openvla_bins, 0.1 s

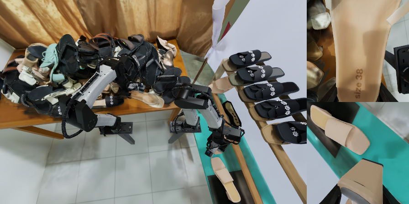R 404 291 726, 30 78 55, -60 -30 74, 52. L -139 -52 720, 20 45 87, -20 89 -42, 54. Camera 917, 1 -45 -89

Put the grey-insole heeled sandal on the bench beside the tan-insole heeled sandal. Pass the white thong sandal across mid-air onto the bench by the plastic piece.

125 139 136 133 135 138 32 128 129 128 128 128 128 37
